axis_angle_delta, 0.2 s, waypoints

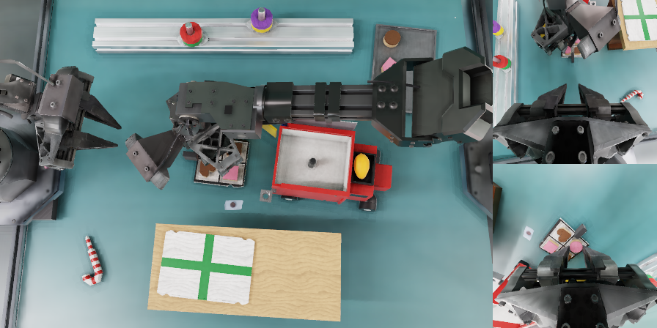R 47 90 24, 1 0 -100, 78 62 1, 29. L 44 243 101, -8 -66 -75, -99 12 0, 26. Camera -167 -9 796, 23 4 -97, 1 -100 -4

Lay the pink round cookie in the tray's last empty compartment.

right position: 0.0 0.0 -0.2; rotation: -0.56 0.27 -0.78 1.0; gripper: 1.6
left position: -0.1 0.0 0.0; rotation: 0.26 -0.76 -0.59 0.8; gripper: 2.6
